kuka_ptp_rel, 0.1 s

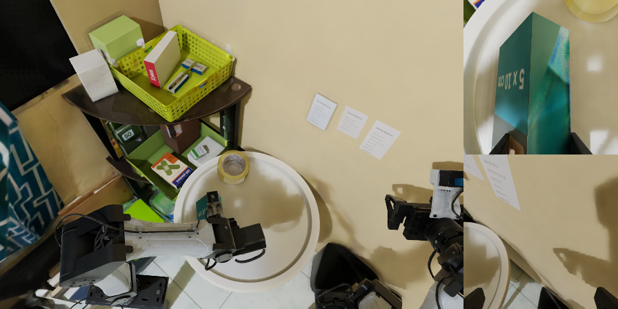R joints -42 38 64 -68 -35 -27, 188 -347 394, 83 2 -55, 2 -100 0, 95. L joints -71 93 54 -48 -34 -85, 179 81 152, 55 15 -82, 25 -97 0, 50. Camera -83 31 960, 53 3 -84, 7 -100 1

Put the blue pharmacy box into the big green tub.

R: GRIP(94.6)
L: PTP_REL {A1 0.04, A2 -0.06, A3 0.00, A4 -0.04, A5 -0.01, A6 0.06}
L: GRIP(43.5)
